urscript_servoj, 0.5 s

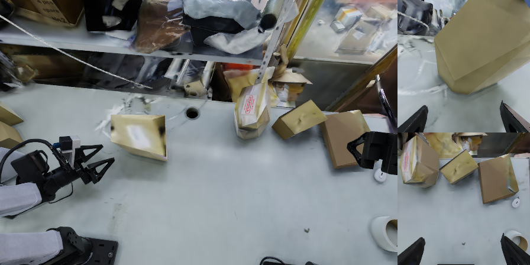R joints -13 77 99 -84 -6 -10, 278 -353 316, 49 0 -87, -1 -100 -1, 91. L joints 35 91 16 22 72 29, 277 307 65, 70 -67 -25, -57 -74 37, 86. Camera 99 -20 700, 41 5 -91, 11 -99 0
servoj([-0.2254, 1.3509, 1.7361, -1.4627, -0.1024, -0.1800]) # right
rq_move(2) # right
servoj([0.6049, 1.5858, 0.2824, 0.3840, 1.2525, 0.4985]) # left
rq_move(15) # left

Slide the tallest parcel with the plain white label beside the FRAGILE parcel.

rq_move(1) # right
servoj([0.3795, 1.7094, 0.2318, 0.9227, 1.0980, 0.1072]) # left
